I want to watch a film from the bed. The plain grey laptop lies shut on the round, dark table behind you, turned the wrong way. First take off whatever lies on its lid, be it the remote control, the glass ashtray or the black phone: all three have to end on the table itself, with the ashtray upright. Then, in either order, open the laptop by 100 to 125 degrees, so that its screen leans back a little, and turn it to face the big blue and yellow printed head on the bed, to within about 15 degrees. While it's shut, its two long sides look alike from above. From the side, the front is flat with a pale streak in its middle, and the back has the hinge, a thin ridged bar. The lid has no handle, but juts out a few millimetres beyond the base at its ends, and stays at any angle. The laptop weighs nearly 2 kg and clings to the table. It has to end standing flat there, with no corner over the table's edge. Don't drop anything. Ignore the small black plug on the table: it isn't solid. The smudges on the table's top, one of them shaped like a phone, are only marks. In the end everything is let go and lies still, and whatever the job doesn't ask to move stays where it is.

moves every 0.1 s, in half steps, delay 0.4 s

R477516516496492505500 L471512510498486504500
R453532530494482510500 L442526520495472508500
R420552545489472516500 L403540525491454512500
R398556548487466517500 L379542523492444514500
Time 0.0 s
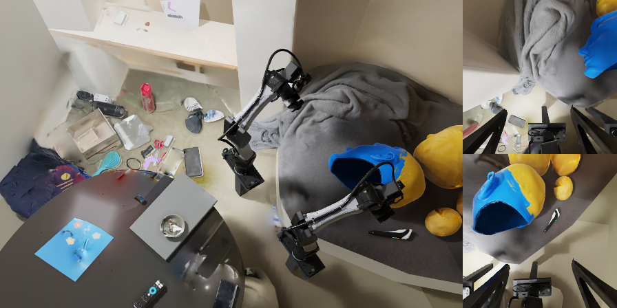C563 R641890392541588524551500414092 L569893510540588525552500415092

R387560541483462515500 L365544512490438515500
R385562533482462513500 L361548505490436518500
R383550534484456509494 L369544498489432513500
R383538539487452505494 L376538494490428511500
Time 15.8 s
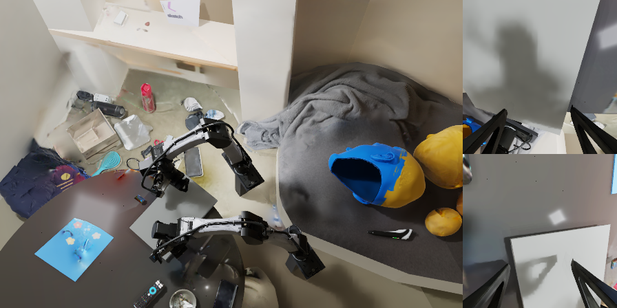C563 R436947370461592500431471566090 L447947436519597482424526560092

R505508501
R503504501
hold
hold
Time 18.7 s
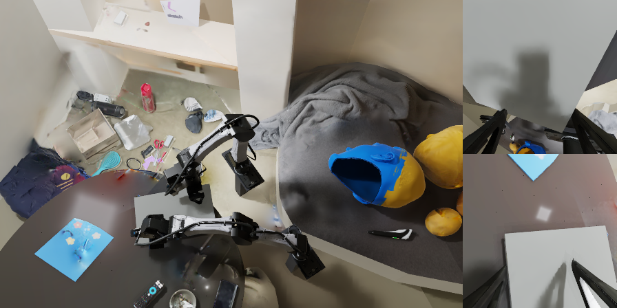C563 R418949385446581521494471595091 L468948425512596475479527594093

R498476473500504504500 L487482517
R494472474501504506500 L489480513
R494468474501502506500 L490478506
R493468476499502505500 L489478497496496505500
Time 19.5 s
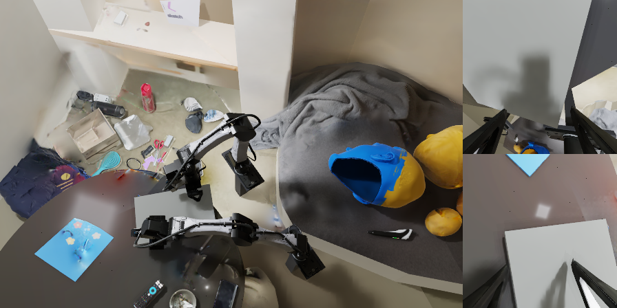C563 R419950385449583524498471596091 L467946428510596474483527595093

R487474482498500508500 L490488494
R491476484500500507500 L491490496
R492476491500500507500 L496494498
R496484498
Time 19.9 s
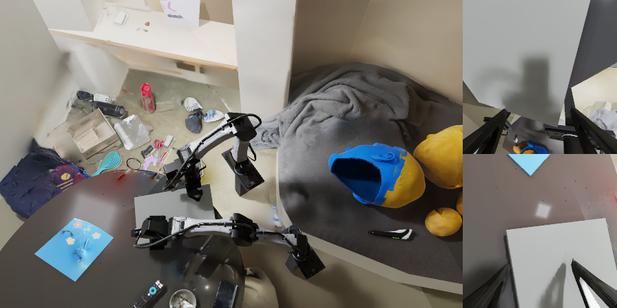C563 R419949384449583524499471596091 L467946428509596474483527595093

R498486501
R499488503
R499488503
R499488503
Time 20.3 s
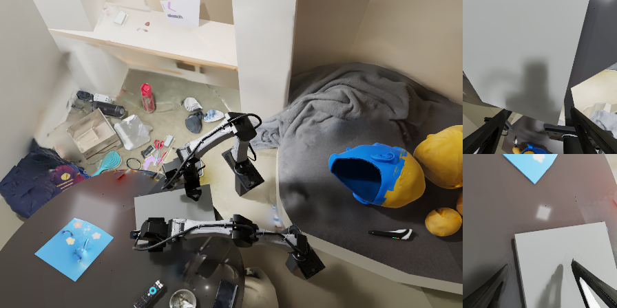C563 R418948382447581523499472596091 L465944427508596473482528594093

R499488503
R499488503
R499488503
R499488503
R499490503
R499490503
R501490502
R501492502
R501498502
R501506502
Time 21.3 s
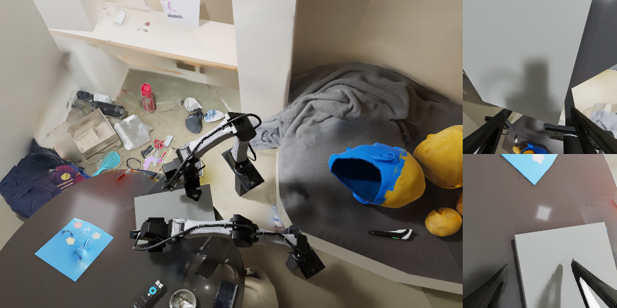C563 R418947382447581523499472596091 L466944427508596473482529594093

R501510502
R501510502
R501494502 L497486499
R504482502502498496500 L497474499500498500500
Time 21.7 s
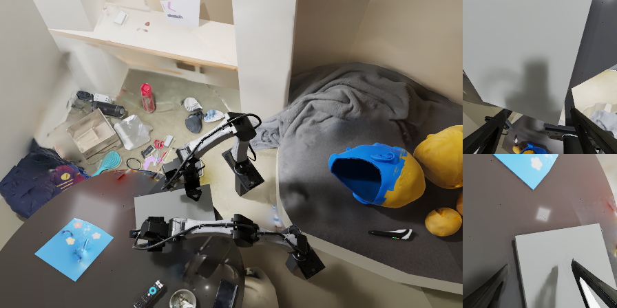C563 R418945382445580523500472596091 L466944427509596473482529594093

R513462511508488493500 L475460489496488505500
R521456520513478487500 L457454481491478508500
R545456529522458475500 L425454468484458512500
R555444542529444474500 L406458458477444516500
R573446550531432470500 L387470450471430522500
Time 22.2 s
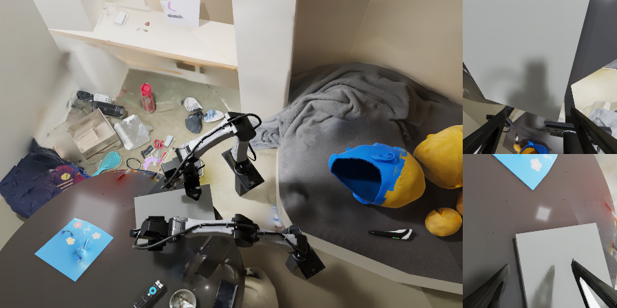C563 R419942382446581523499472596091 L465941427510596473482528594093

R583438546532424467500 L384478450469422525500
R593446536530416464500 L383488451467418531500
R593464529527412463500 L382496453465416535500
R598498521524408462500 L386506460464416537500
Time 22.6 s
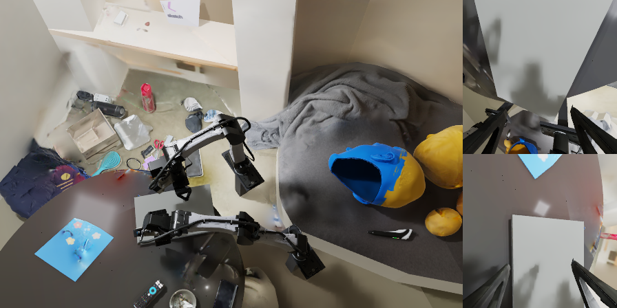C563 R427935387453585524478462590091 L452933422510594468464534587093

R603522518522406462500 L389516466463416540500
R609546512518404464500 L397528470463416543500
R613562507517404467500 L401536475462416546500
R620574499514404469500 L421544479465424544500
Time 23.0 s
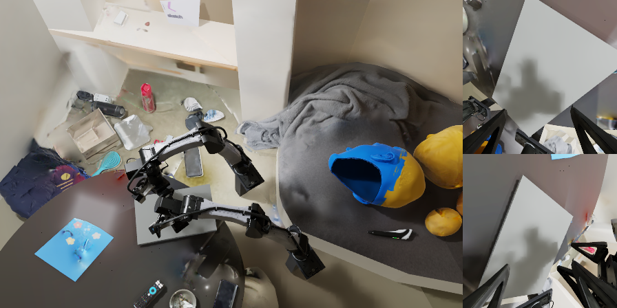C563 R442924395460589522441457569091 L430932415511590458430538561093

R625578491511406471500 L435550485466432541500
R612578485505416474500 L466548490476446526500
R597576480501426478500 L486544492481458516500
R561574478498442485500 L503536494490472506500
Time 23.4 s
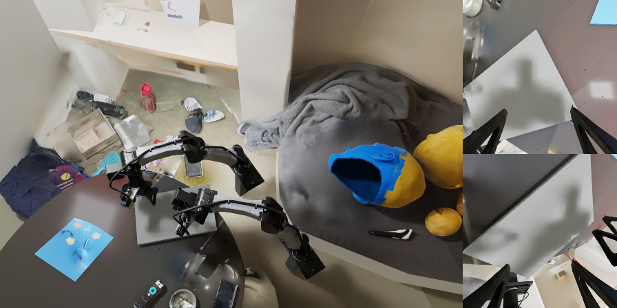C563 R461929399469593517412465532091 L411937412513584448407528523093

R536570479496458489500 L511526496493480500500
R510558482493472492500 L514514496496488498500
R500548484491482493500 L510512497496492498500
R496538486492490495500 L510510497498494497500
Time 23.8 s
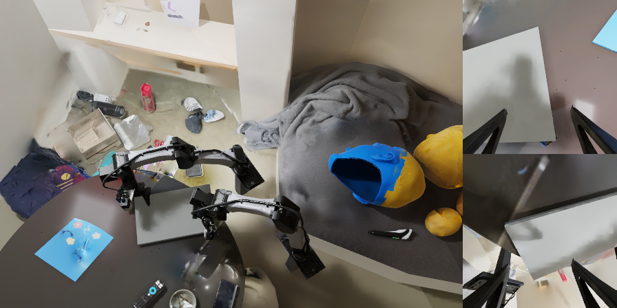C563 R478940399475596512403475495091 L405946412517580443402518496093

R498540485490494492500 L507510496498496497500
R504542484489494490500 L505510497
R505542485491496489500 L504510495
R506540487491496489500 L504510495
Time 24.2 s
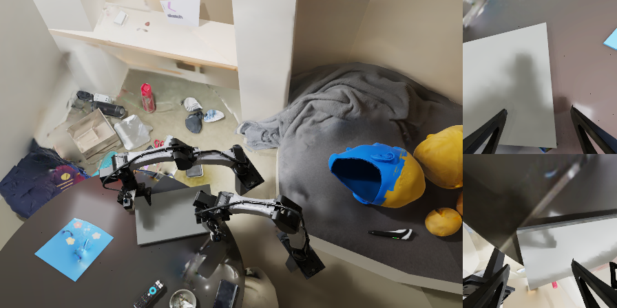C563 R479944398474596510405476482091 L406947412520580443402518490093

R506540487491496489500 L504510495
R507540489491496489500 L504510495
R507540489491496489500 L505510497
R507534489492498491500 L503508498
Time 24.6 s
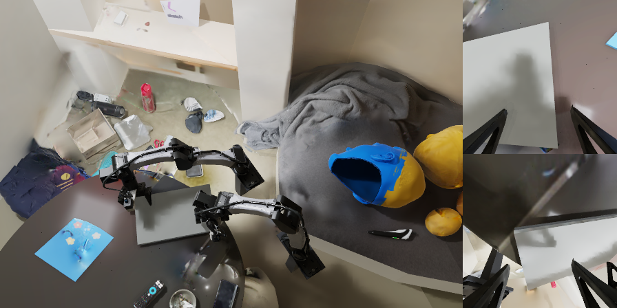C563 R479944398473596510405475482091 L406947412521579443402518488093

R507520491494498494500 L502504499
R506510494
R504506495
R503504498
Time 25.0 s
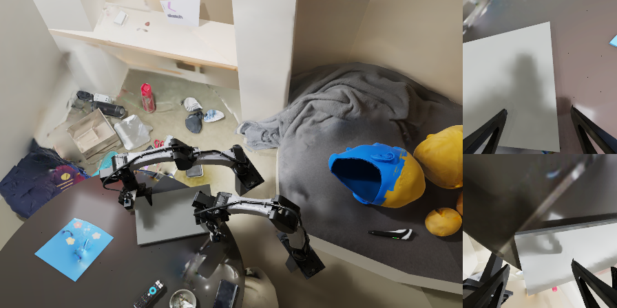C563 R479947398476597508404477481091 L407948412522579443403519488093

R502504499
hold
hold
hold
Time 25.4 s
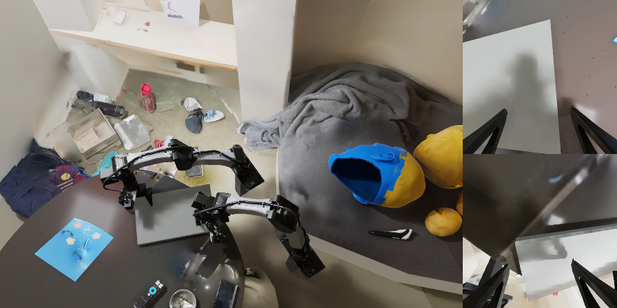C563 R479949397476597506404478481091 L407949412523579443403520488093

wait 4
R493502500 L509498499499500498500
R483504498 L516496500501498497500
R470504492499500503500 L525492504502498496500
R456494484498498508500 L528488509505498497500
R444484461490492515500 L531494517509498492500
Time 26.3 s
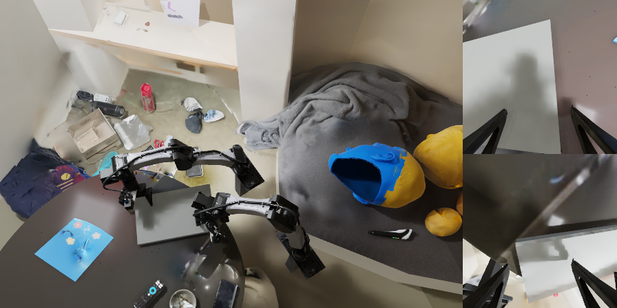C563 R479949397477597506404478481091 L407949412523579443403520488093

R434474439484488521500 L530502524514498489500
R429462423479490524500 L532506530522498490500
R424452410474494527500 L536508537527498486500
R414444402472504528500 L536502537533500490500
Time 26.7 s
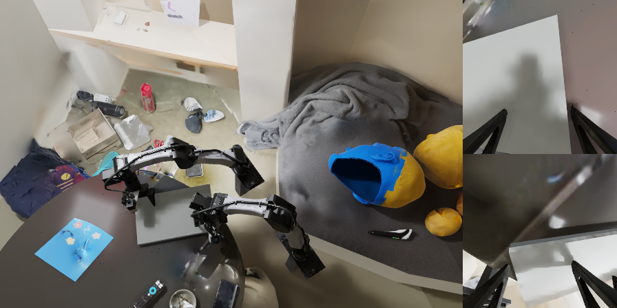C563 R476951395477597504404479480091 L411950412527577442404524488092

R408436392471514529500 L542496540538504489500
R399432392472526531500 L550488538543510486500
R393428398475534533500 L558482535545514483500
R388428408479544536500 L567478528546522480500
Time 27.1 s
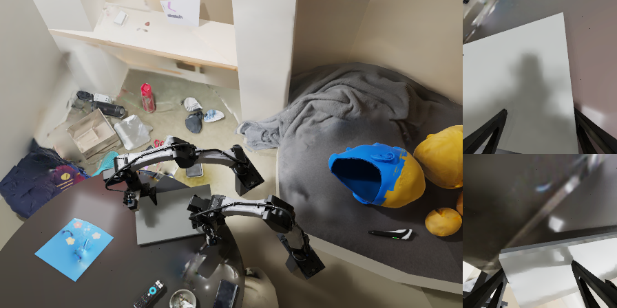C563 R475951394478597504404479481091 L412950413528578444404525487093

R385426419483550538500 L574476519542526477500
R380426431486556539500 L583474507539534472500
R379426444489562541500 L590472496536538470500
R375424458493568544500 L597472483529544467500
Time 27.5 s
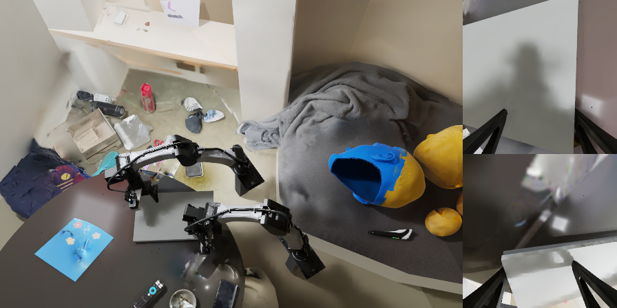C563 R472951384481598503402481497092 L413950417525585454403526496093

R500500500500500500500 L500500500500500500500
R500500500500500500500 L500500500500500500500
R509498507499486503500 L490498492496494500500
R505496504 L495498496
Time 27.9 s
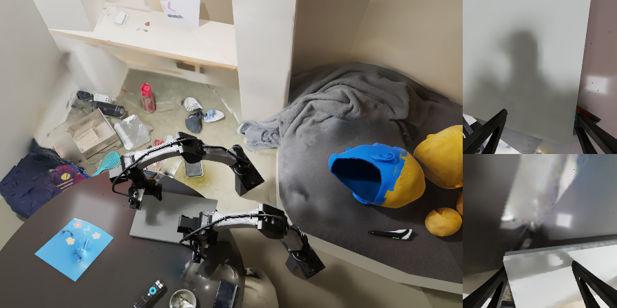C563 R469951377483598504403483514092 L418950422521592466406528519093

R505496504 L495498496
R505496504 L496498498
R505496504 L496498498
R503494505504500502500 L497496499505498501500
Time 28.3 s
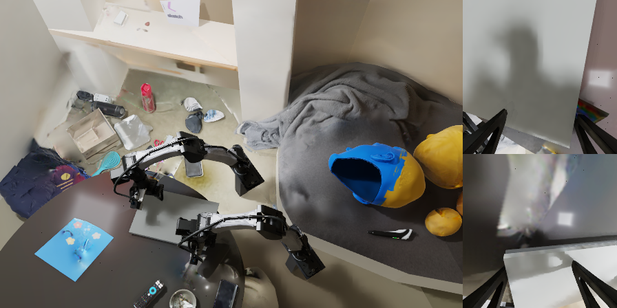C563 R468951376483598505403482517091 L419950422521592468407529522093

R501492506509504504500 L498494501511494503500
R496488505511508507500 L504496502516492504500
R490482506514510508500 L506496503521490504500
R474470499511510514500 L522500501518492494500
